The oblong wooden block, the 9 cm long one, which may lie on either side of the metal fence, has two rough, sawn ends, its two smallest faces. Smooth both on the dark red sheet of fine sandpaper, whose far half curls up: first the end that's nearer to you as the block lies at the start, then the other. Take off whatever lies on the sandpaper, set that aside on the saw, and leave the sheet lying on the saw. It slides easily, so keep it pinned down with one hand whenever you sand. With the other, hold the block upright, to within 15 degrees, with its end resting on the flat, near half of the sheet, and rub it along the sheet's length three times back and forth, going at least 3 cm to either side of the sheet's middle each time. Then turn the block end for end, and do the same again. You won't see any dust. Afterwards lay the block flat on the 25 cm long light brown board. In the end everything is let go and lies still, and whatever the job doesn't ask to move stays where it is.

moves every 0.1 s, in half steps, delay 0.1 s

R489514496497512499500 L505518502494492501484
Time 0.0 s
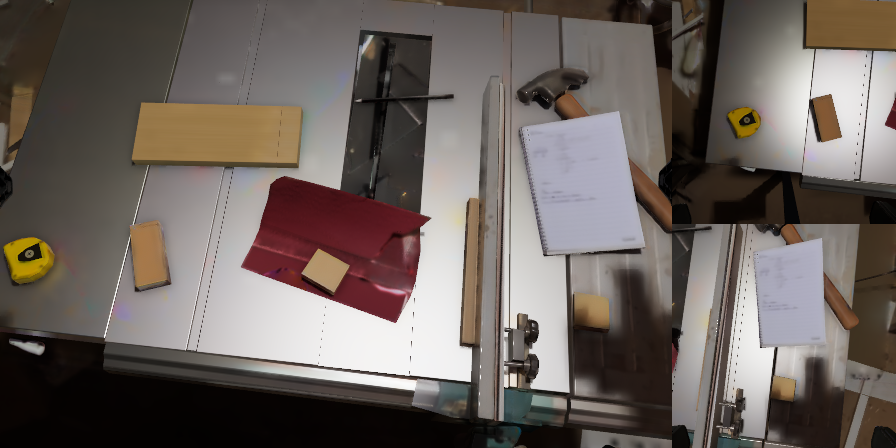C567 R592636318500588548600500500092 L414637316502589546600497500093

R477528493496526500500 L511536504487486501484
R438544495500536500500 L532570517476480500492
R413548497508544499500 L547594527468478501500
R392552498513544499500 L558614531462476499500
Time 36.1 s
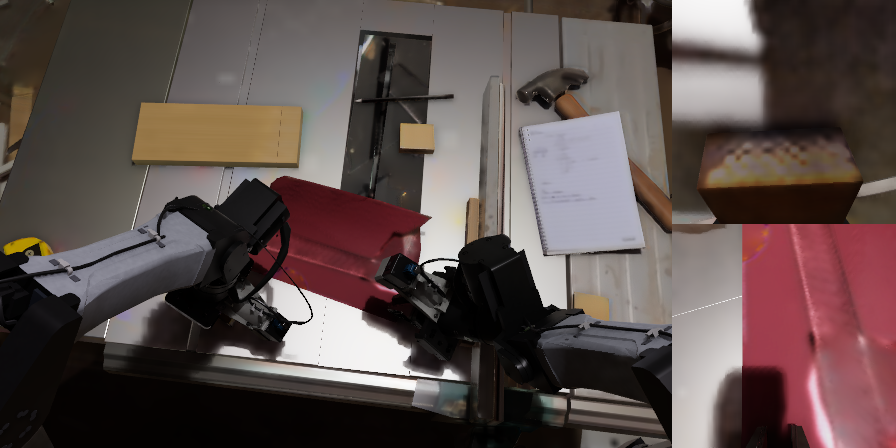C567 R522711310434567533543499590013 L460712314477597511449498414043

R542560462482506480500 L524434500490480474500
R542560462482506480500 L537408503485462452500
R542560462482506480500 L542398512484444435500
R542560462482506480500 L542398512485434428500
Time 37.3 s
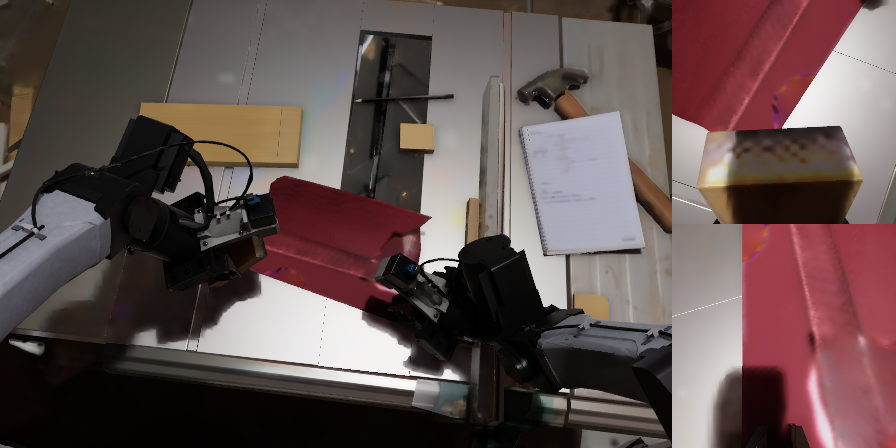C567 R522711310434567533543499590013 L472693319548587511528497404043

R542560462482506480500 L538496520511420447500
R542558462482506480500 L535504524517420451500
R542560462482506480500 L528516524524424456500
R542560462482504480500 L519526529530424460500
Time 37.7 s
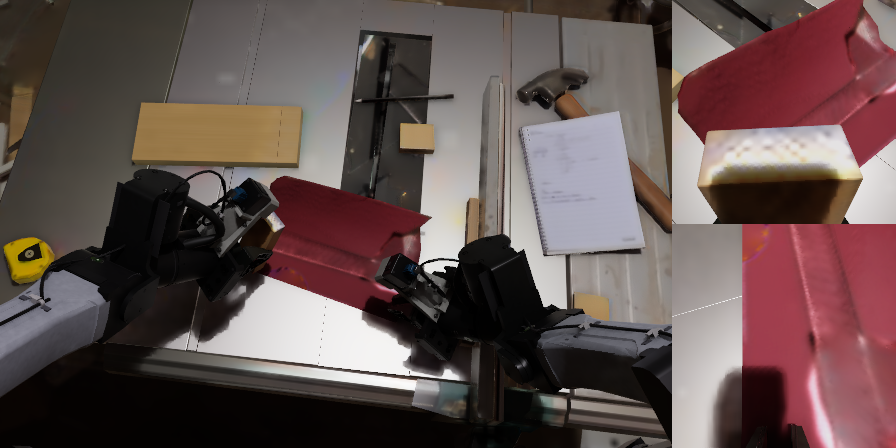C567 R522711310434567533543499590013 L480693326562563547560500420043

R542560462482506480500 L512538521530436465500
R542560462482506480500 L502556510526448471500
R542560462482506480500 L495548504516468482500
R542560462482506480500 L496536502509484490500
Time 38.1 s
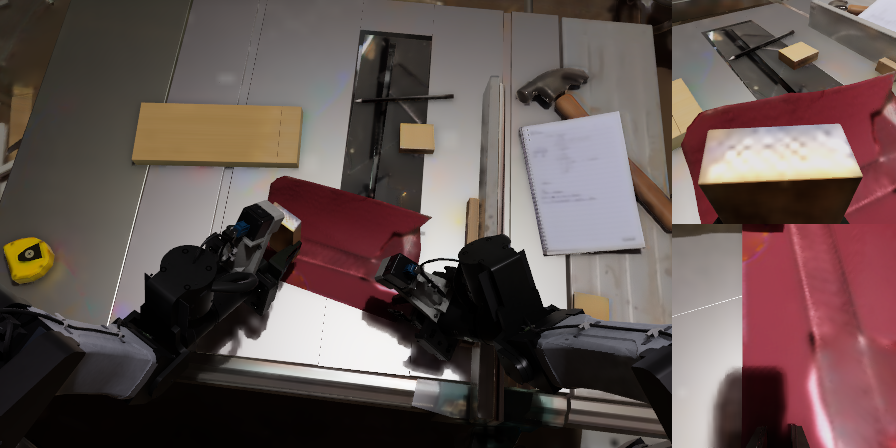C567 R522711310434567533543499590013 L487696328559534573578500437043

R542560462482506480500 L495510504505492496500
R542560462482506480500
R542560462482506480500 L498492501
R542560462482506480500 L498492501
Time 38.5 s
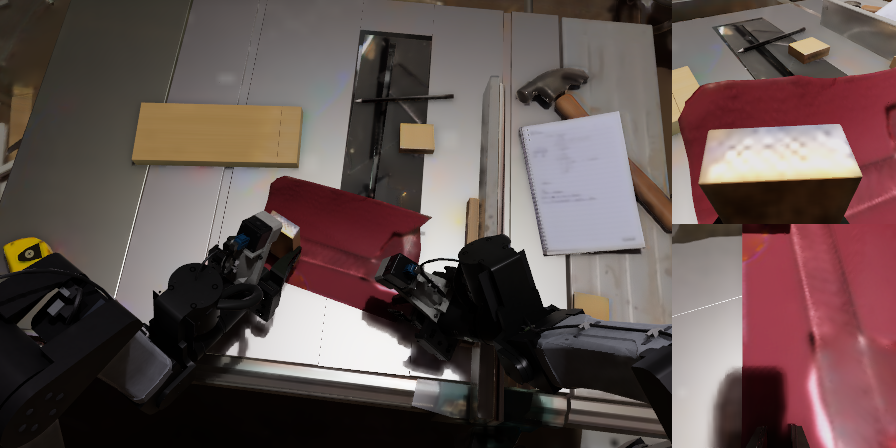C567 R522711310434567533543499590013 L487700329557531576580500440043

R542558462482506480500 L500492500
R540558462482506480500 L500492500
R540558462482506480500 L500492500
R542560462482506480500 L498492501
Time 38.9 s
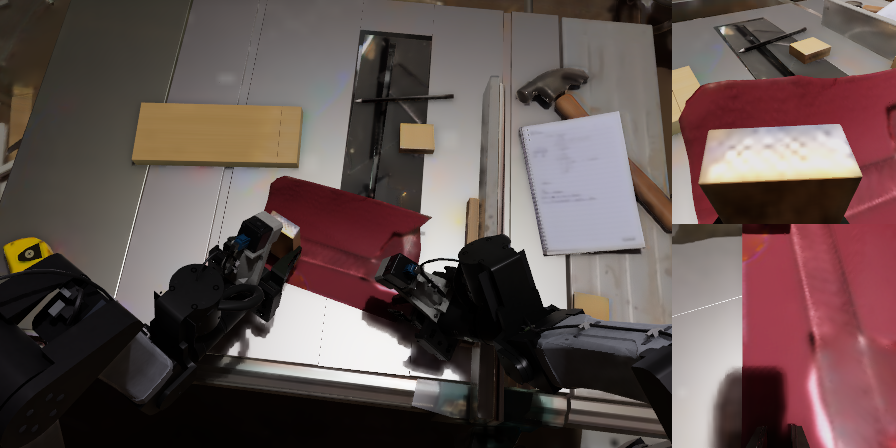C567 R522711310434567533543499590013 L487700329556531577581500441043

R542560462482506480500 L498492501
R542560462482506480500 L500492500
R542560462482506480500 L501490502
R542560462482506480500 L501494502
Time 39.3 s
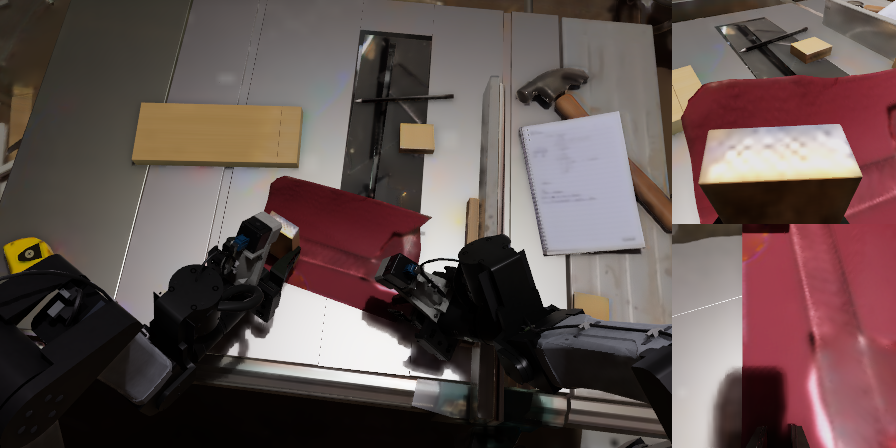C567 R522711310434567533543499590013 L487700328556531577581500441043

R542560462482506480500 L501496502
R542560462482506480500
R542560462482506480500
R542558462482506480500 L500520500500500500490
R542558462482506480500 L500546500
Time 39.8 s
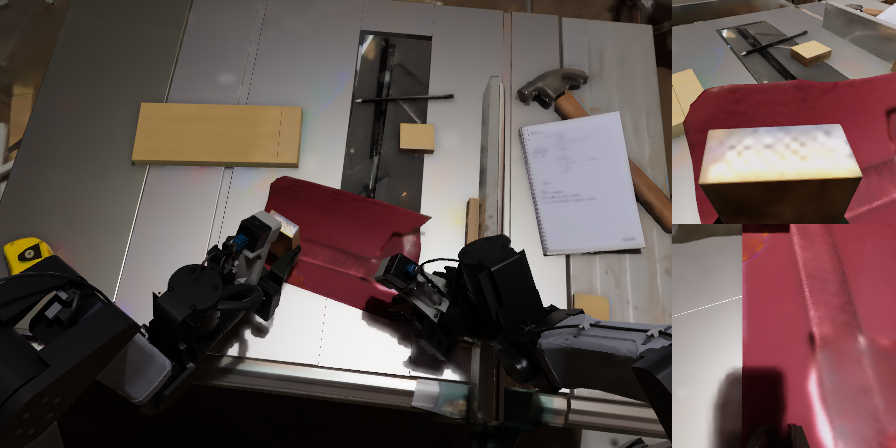C567 R522711310434567533543499590013 L487699329556529577581500441043

R542560462482506480500 L500564491493502503490
R542560462482506480500 L501574482484506509490
R542560462482506480500 L532536475490506502490
R542560462482506480500 L559536465489508500490
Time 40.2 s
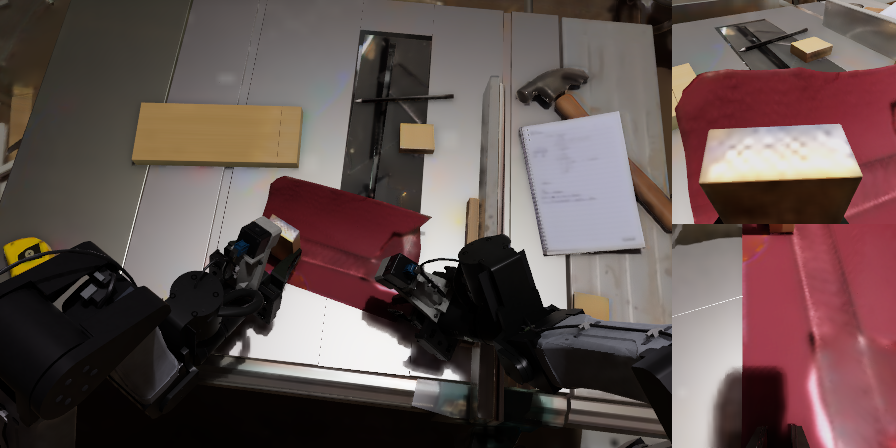C567 R522711310434567533543499590013 L487703329557528578581500441042

R542560462482506480500 L571534462489508500490
R542558462482506480500 L569538463488504503490
R542558462482506480500 L566544462489498505490
R542560462482506480500 L549542472489498505490
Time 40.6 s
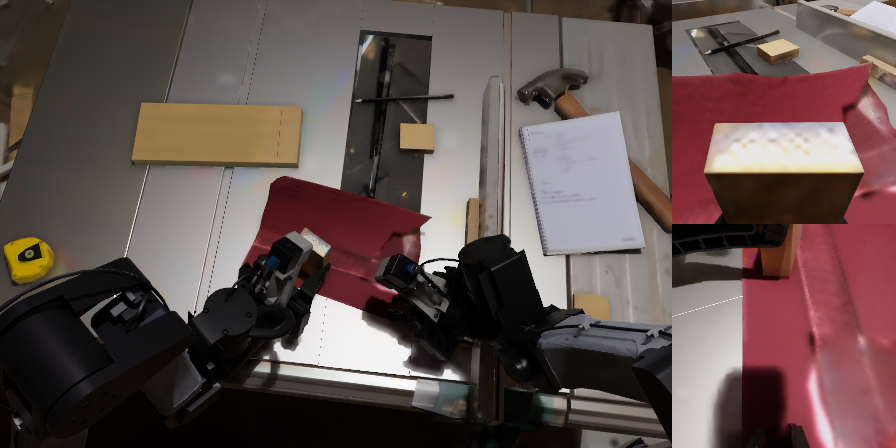C567 R522711310434567533543499590013 L497703324560528575579499438042

R542558462482506480500 L549540472490498507490
R542558462482506480500 L556538468490498507490
R542560462482506480500 L550536469492502506490
R542560462482506480500 L553534466492502506490
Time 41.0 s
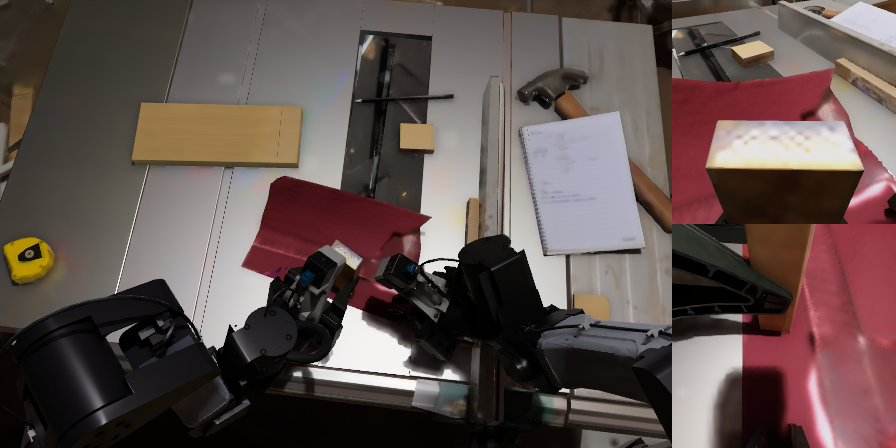C567 R522711310434567533543499590013 L508703318559528576579498439042

R542560462482506480500 L557540466492500506490
R542560462482506480500 L523540483493498510490
R542558462482506480500 L470546507495492513490
R542558462482506480500 L429550527497486517490
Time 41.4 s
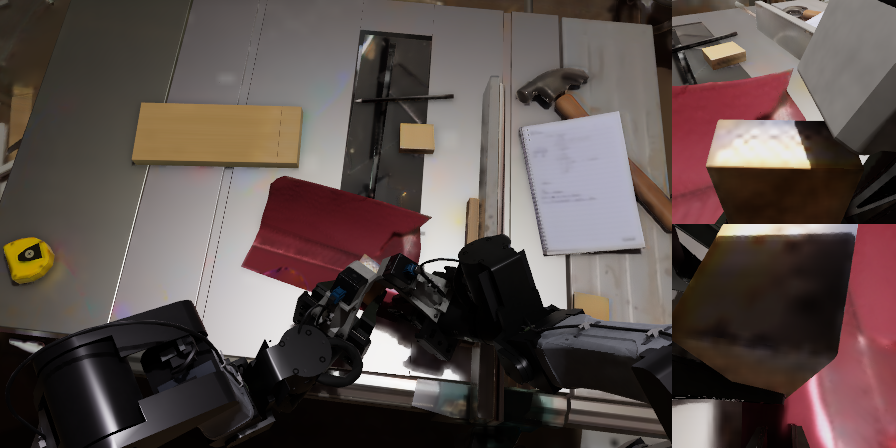C567 R522711310434567533543499590013 L515703314560528575579498438042

R542560462482506480500 L426552526496486520490
R542560462482506480500 L416552529495490522490
R542560462482506480500 L406554529494494525490
R542558462482506480500 L392556533494496525490
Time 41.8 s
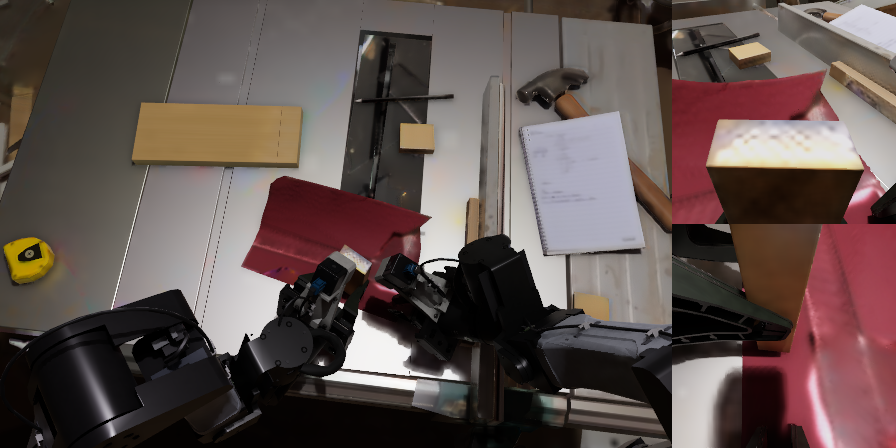C567 R522711310434567533543499590013 L509703318556527578581498442041

R542558462482506480500 L397554529493500523490
R540558462482506480500 L403552524492504521490
R542560462482506480500 L409550521489504520490
R542560462482506480500 L412548520490506517490
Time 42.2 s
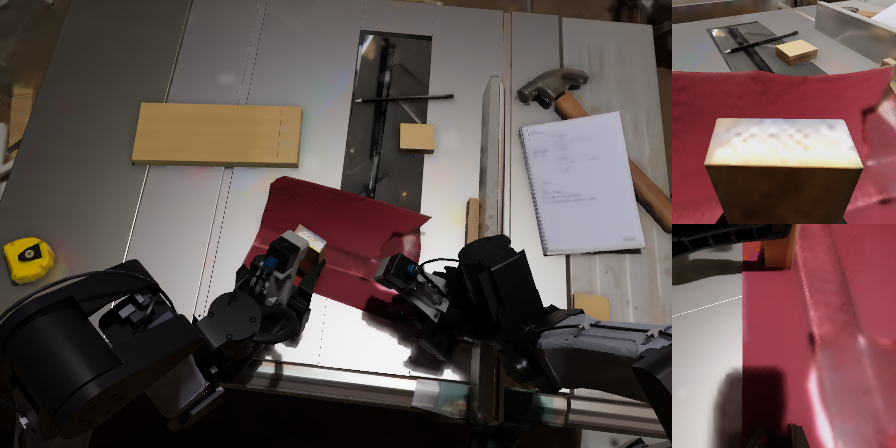C567 R522711310434567533543499590013 L493703326553527580583500445041

R542560462482506480500 L413550517488506516490
R542560462482506480500 L414558514488506516490
R542560462482506480500 L469550494488512512490
R542560462482506480500 L521544473486516508490
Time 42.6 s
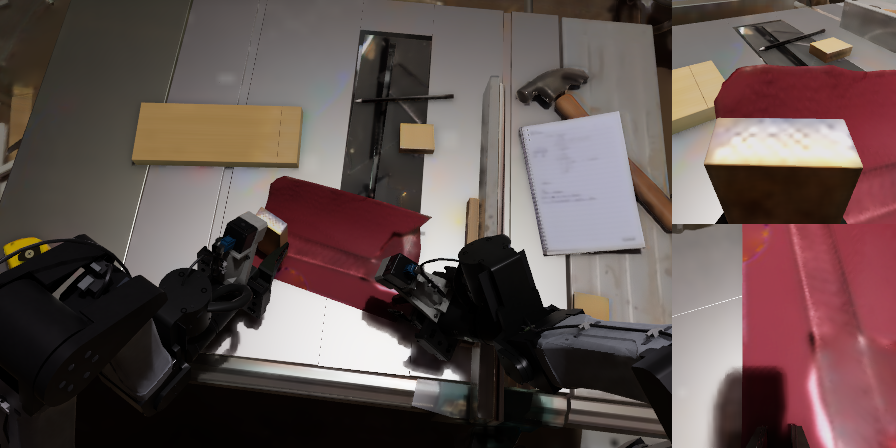C567 R522711310434567533543499590013 L482703331553527580583500445041

R542560462482506480500 L560538458486522504490
R542558462482506480500 L562532461488520503490
R542558462482506480500 L570530460487514501490
R542560462482506480500 L573530458489506500490
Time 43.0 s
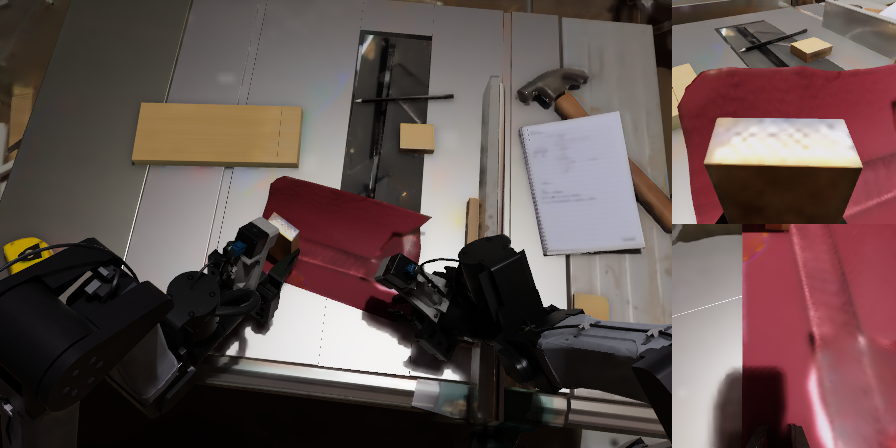C567 R522711310434567533543499590013 L487703328558527577580500440041

R542560462482506480500 L572530459489502500490
R542560462482506480500 L566536462488498503490
R542558462482506480500 L561544466490496507490
R542558462482506480500 L567540463490498507490
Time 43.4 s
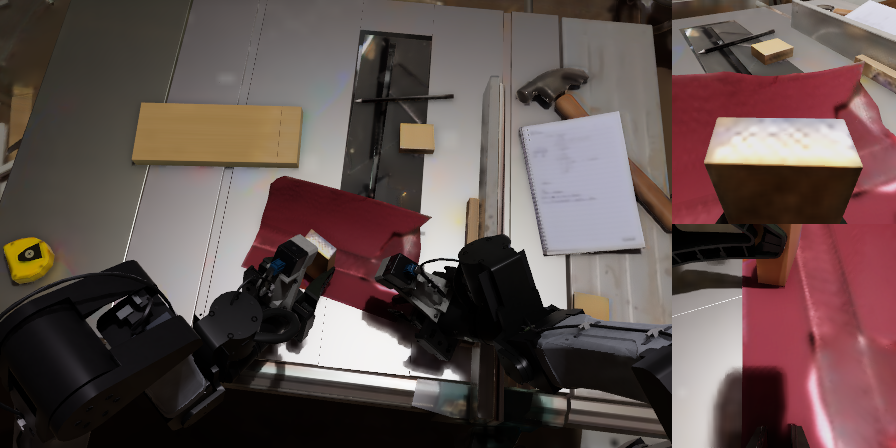C567 R522711310434567533543499590013 L500703322560527575578498438041

R542558462482506480500 L568538461490498507490
R542560462482506480500 L570534460492500506490
R542560462482506480500 L572532459493500503490
R542560462482506480500 L518538486493494510490
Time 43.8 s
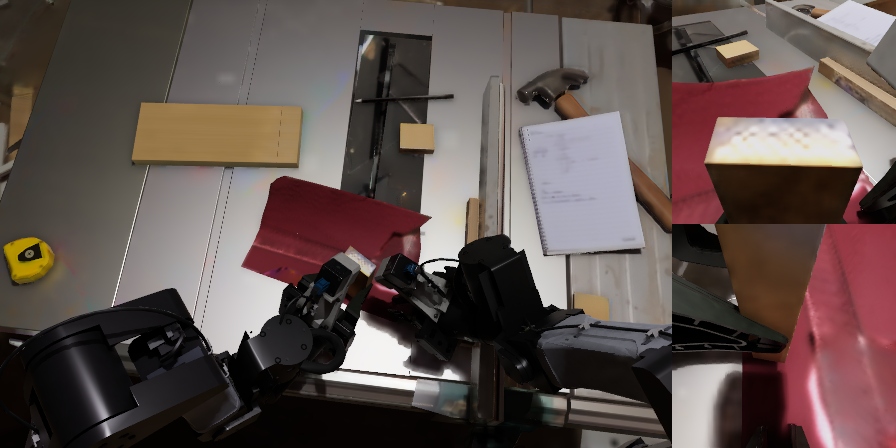C567 R522711310434567533543499590013 L512703316560528575578499438041

R542560462482506480500 L466540511495488513490
R542560462482506480500 L428544530497484519490
R542558462482506480500 L425544529497484519490
R542558462482506480500 L410546534496486521490
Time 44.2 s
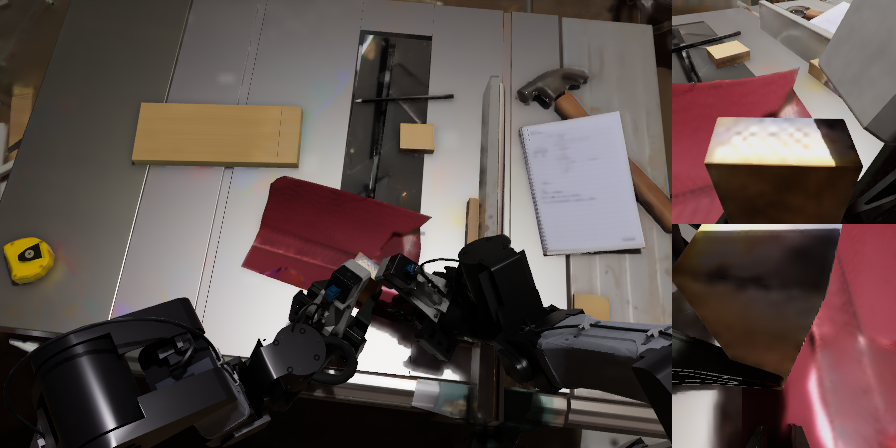C567 R522711310434567533543499590013 L513703315559528576579498439041

R542560462482506480500 L397546539495490522490
R542560462482506480500 L386548544495492524490
R542560462482506480500 L397548533494498520490
R542558462482506480500 L409544523493504518490
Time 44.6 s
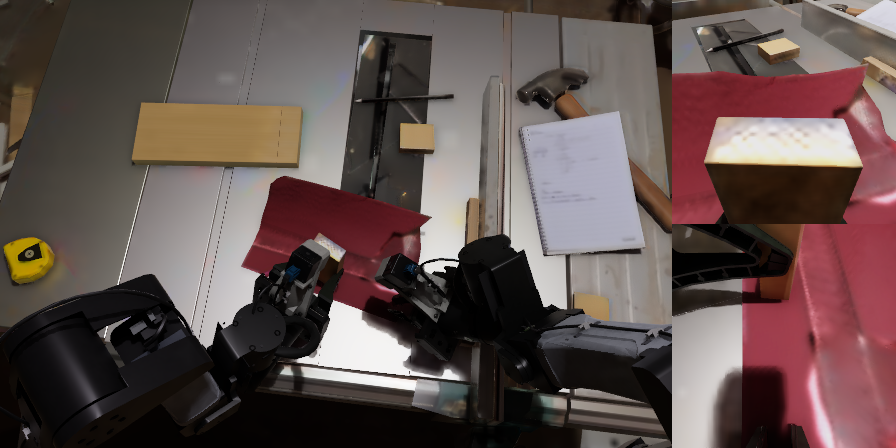C567 R522711310434567533543499590013 L501703322553528580583500444041

R542558462482506480500 L413544521490506517490
R540558462482506480500 L415542521490506517490
R542560462482506480500 L416546518489506516490
R542560462482506480500 L419548514489506516490
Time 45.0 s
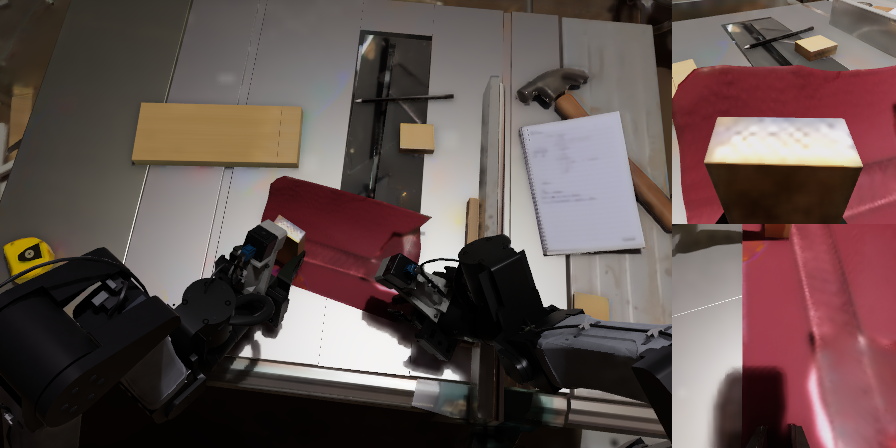C567 R522711310434567533543499590013 L486703329553529580583500445041

R542560462482506480500 L471542493490512511490
R542560462482506480500 L523534474490518507490
R542560462482506480500 L559528460490520502490
R542560462482506480500 L560526462489520500490
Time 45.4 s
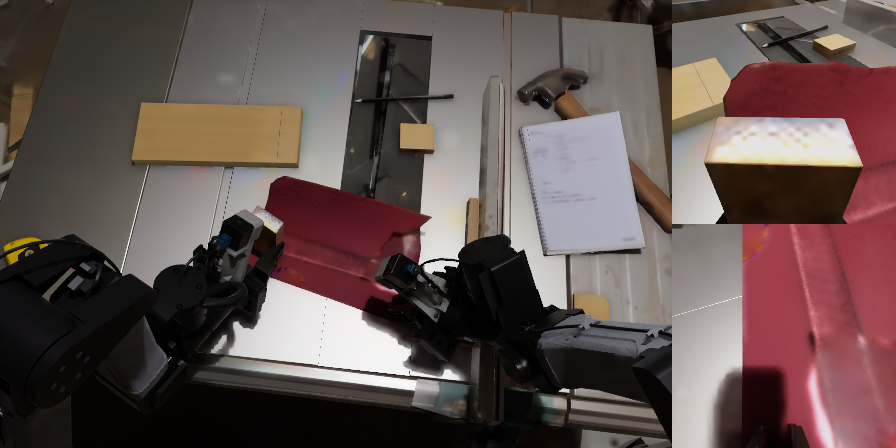C567 R522711310434567533543499590013 L482703331554529579583500444041

R542560462482506480500 L571526462489514500490
R542560462482506480500 L575526462489506500490
R540558462482506480500 L573524463491502500490
R542558462482506480500 L566530466492498501490
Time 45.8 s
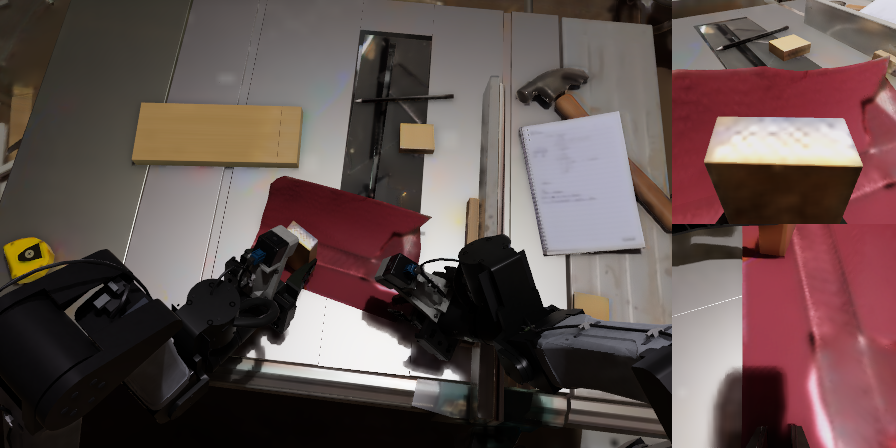C567 R522711310434567533543499590013 L494703324560529574578499437041

R542560462482506480500 L563536470491496504490
R542560462482506480500 L567536468494496505490
R542560462482506480500 L570534464494496505490
R542560462482506480500 L569534463494498505490
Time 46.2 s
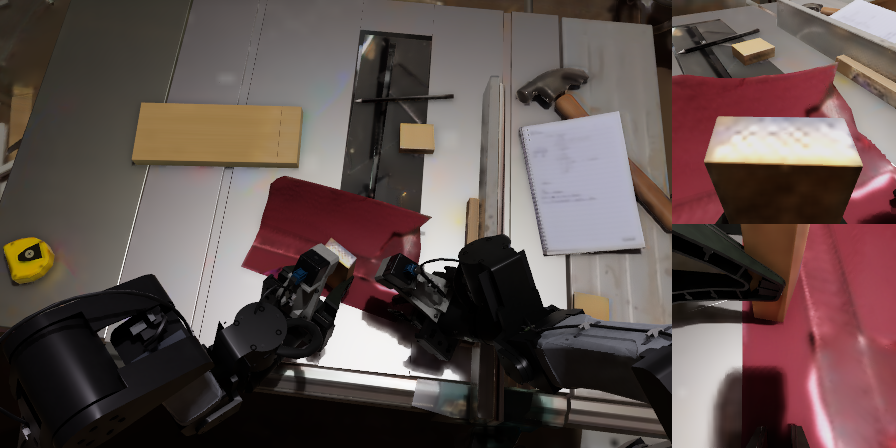C567 R522711310434567533543499590013 L506703319560528575578498437041

R542560462482506480500 L569532463492498506490
R542560462482506480500 L517534488493494510490
R542558462482506480500 L466536513497488512490
R542558462482506480500 L429542532498484516490
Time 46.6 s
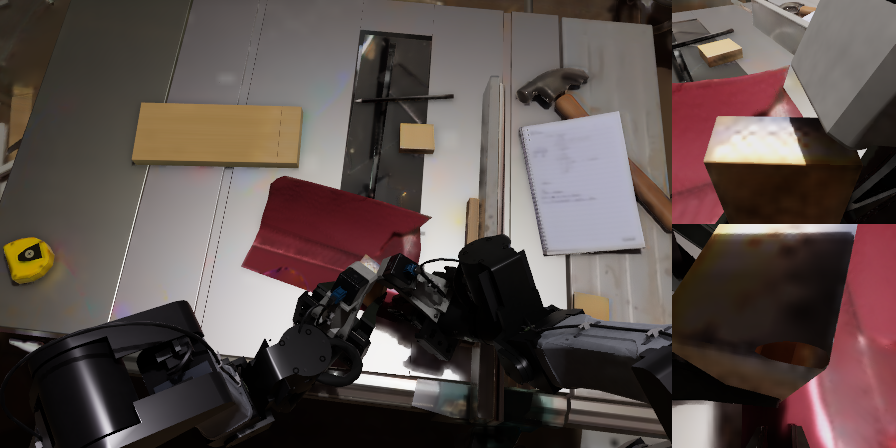C567 R522711310434567533543499590013 L515703314560529574578498437041

R542558462482506480500 L426544531499484518490
R542560462482506480500 L414548534497488519490
R542560462482506480500 L405548534496492520490
R542560462482506480500 L397550535494496520490
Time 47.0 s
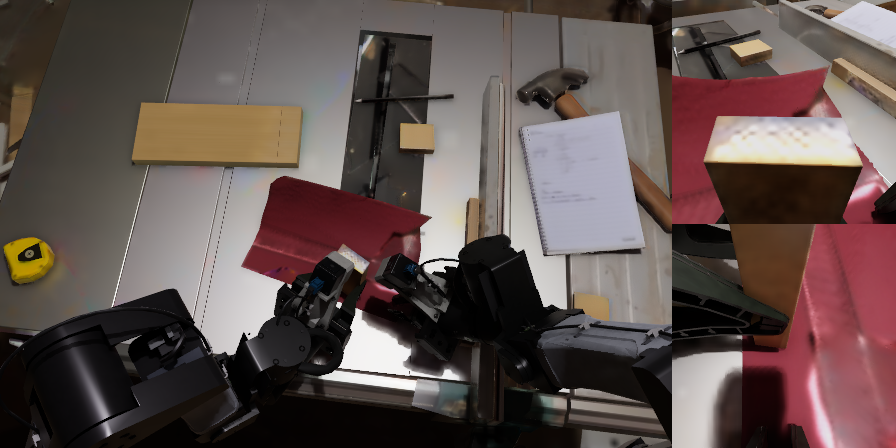C567 R522711310434567533543499590013 L508703318556528578581499442041

R542560462482506480500 L418550522492500521490
R542560462482506480500 L426548516491500519490
R542558462482506480500 L431544513491500519490
R542558462482506480500 L428544515492498517490
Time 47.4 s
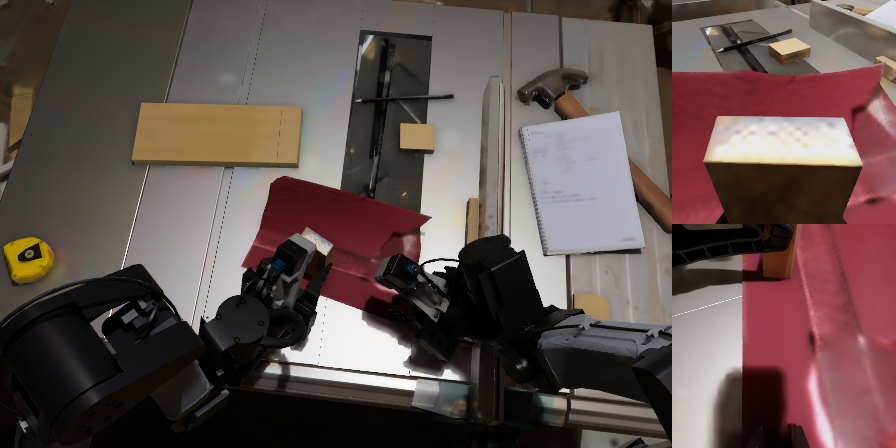C567 R522711310434567533543499590013 L496703324554528580583500444041

R542558462482506480500 L439542510492500517490
R542560462482506480500 L448542506492500517490
R542560462482506480500 L456540504491500515490
R542560462482506480500 L456540504491498515490
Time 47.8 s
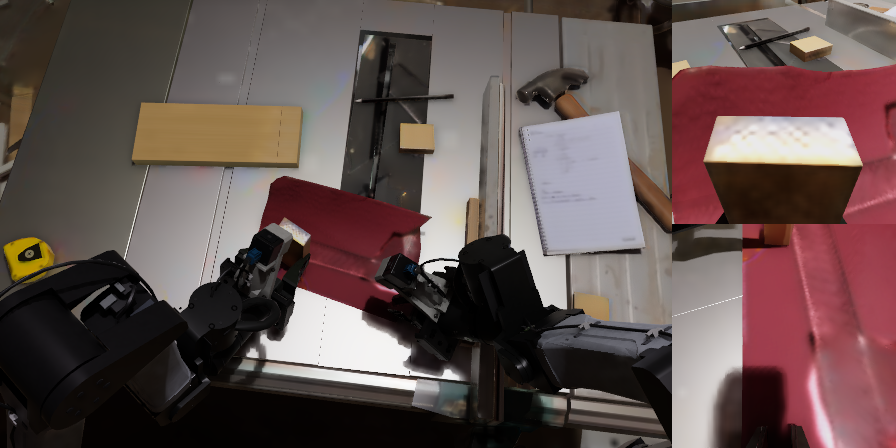C567 R522711310434567533543499590013 L489703327553528580583500445041

R542560462482506480500 L458540504491498515490
R542560462482506480500 L460540503491498515490
R542560462482506480500 L460538503493496514490
R540558462482506480500 L460538503493496514490
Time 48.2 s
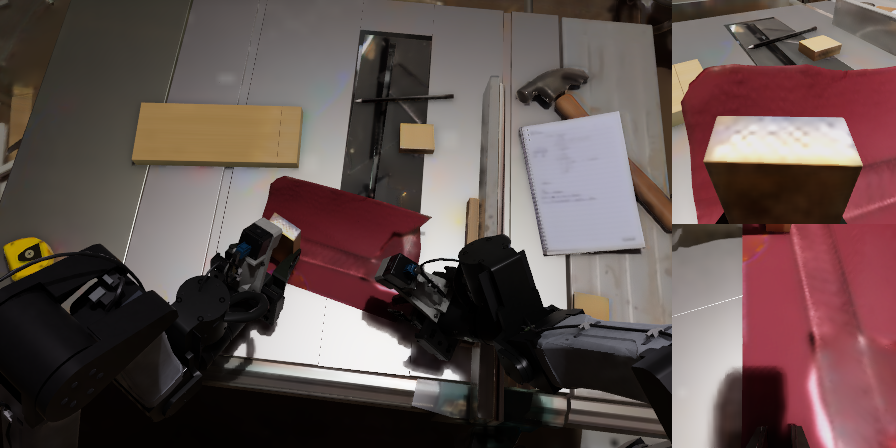C567 R522711310434567533543499590013 L486703329553528580584500445041

R542558462482506480500 L463538501491496515490
R542560462482506480500 L471538498491498515490
R542560462482506480500 L476536495493498514490
R542560462482506480500 L478534495492498512490
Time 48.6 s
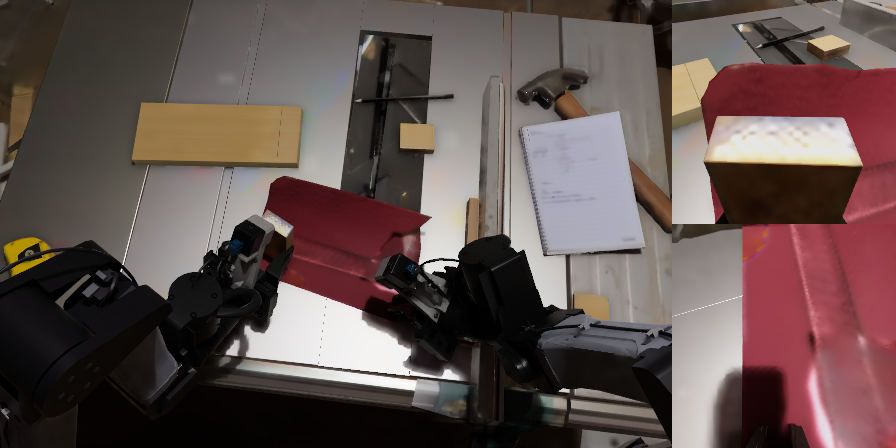C567 R522711310434567533543499590013 L484703330552528581584500446041

R542560462482506480500 L477538493492498512490
R542560462482506480500 L500500500500500500490
R542560462482506480500 L500500500
R542560462482506480500
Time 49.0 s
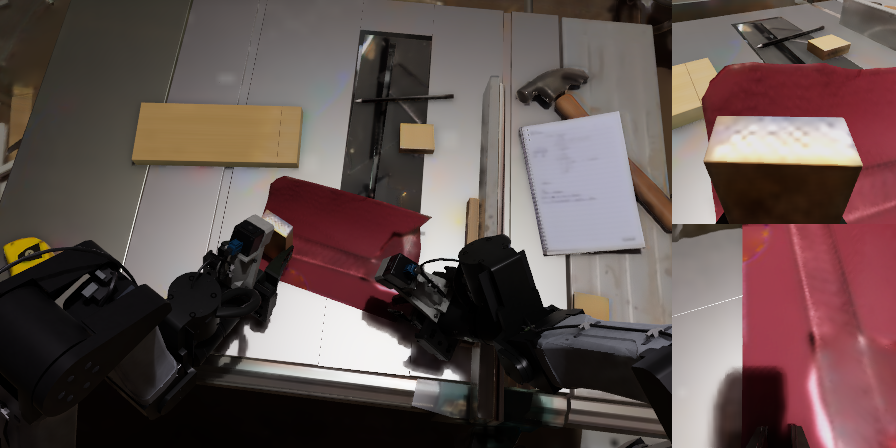C567 R522711310434567533543499590013 L484703330552528581584500446041

R542560462482506480500
R542558462482506480500
R540558462482506480500
R542558462482506480500
R542560462482506480500
R542560462482506480500
R542560462482506480500
R542560462482506480500
R542560462482506480500
R542560462482506480500 L503470501504502498507
R542560462482506480500 L508436503508502494500
R542558462482506480500 L516378502508514494500
R542558462482506480500 L530326504512524492500
R518528481491502491500 L519304533507540501500
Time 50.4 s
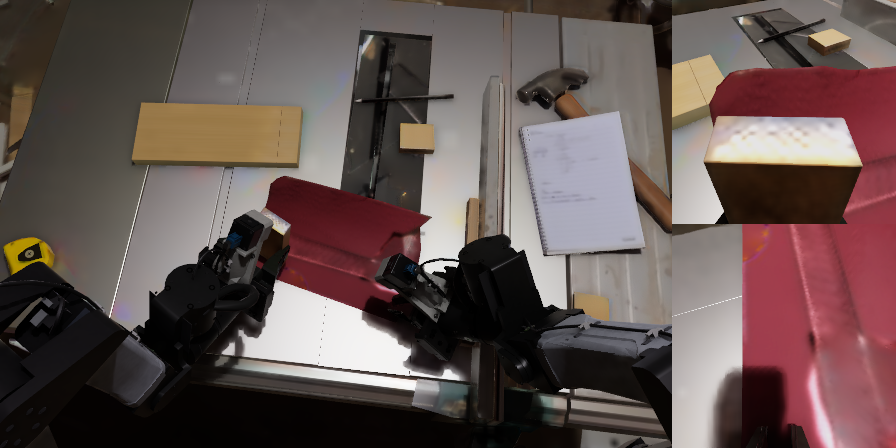C567 R522711310434567533543499590013 L483698328551535578584501445041

R496496500499500503500 L512308560502554510500
R497480503501500502500 L481356594498556521500
R497468503503500501500 L467396611500560524500
R496430506505498502500 L449438626499558533500
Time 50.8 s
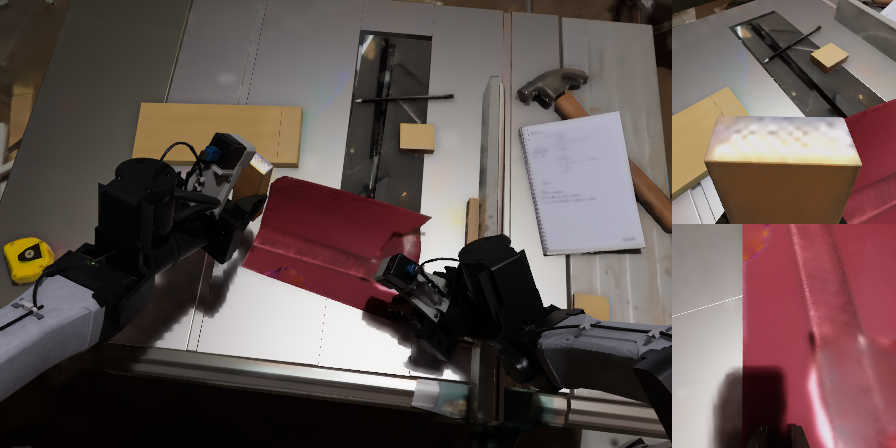C567 R522711309434568532543500590013 L476679340556552565575501434041

R491396510510496507500 L441464634497556538500
R499368513517494510500 L439472637498556540500
R510362509521492513500 L434476641501556541500
R532378492516490511500 L436512627499554542500
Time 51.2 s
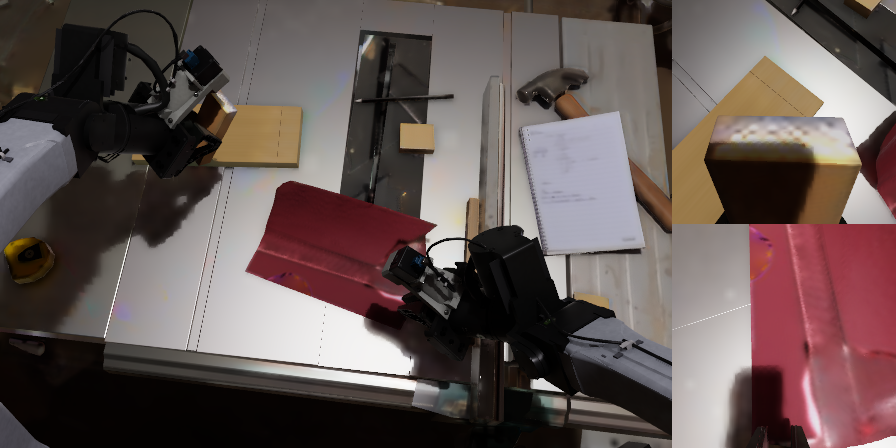C567 R525700307436571530544501590013 L461680360551577538560500420041

R543390483514490511500 L439548613495552542500
R537412485511492510500 L457580576493544538500
R526430490510494509500 L473594552493538534500
R508450499508494507500 L489572529496526520500
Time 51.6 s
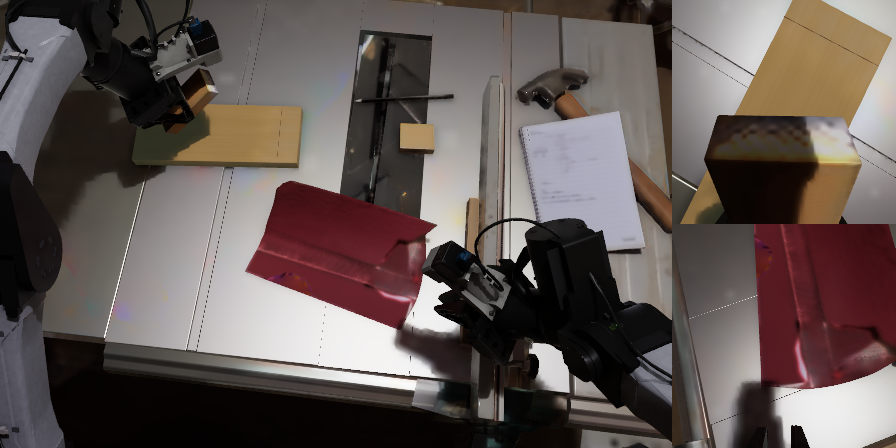C567 R534689303437571531545502589013 L451691374539591516540498409041

R495458504510492509500 L499546527501516508500
R490462507510492509500 L505514520504508500500
R489464505510494509500 L509496516507506497500
R490464507510494507500 L511488515507504497500
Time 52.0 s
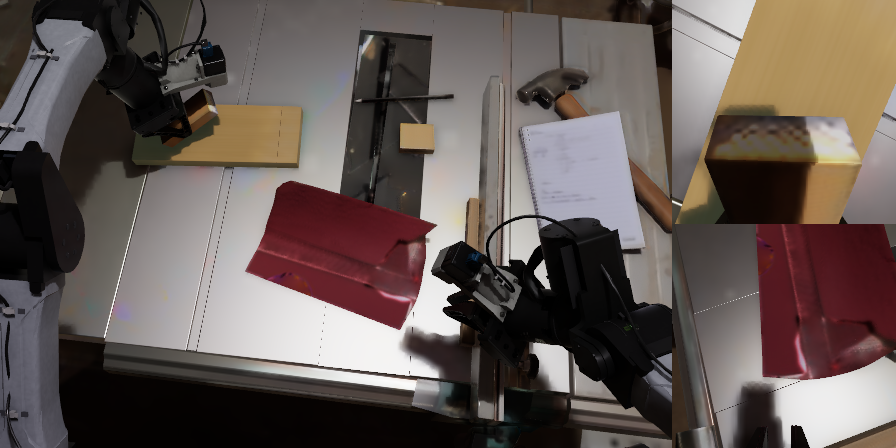C567 R536688302436571530545502589013 L448701375533594508534496406041

R490466507508494507500 L511488515506504495500
R491472504507496506500 L511488515506504495500
R494484501504496505500 L512488517506504495500
R497492499 L511492510505502496500
